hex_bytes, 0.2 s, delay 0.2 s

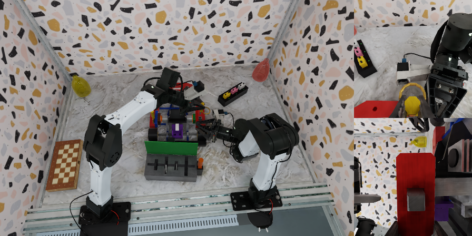R 80 797 468, -94 2 35, 2 100 -1, 36. L 90 705 509, 88 47 0, 1 -1 -100, 13. Camera 910, -1 84 54, 100 2 0

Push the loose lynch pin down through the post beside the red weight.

800800800800800800BAC7D0804816800800800FFF
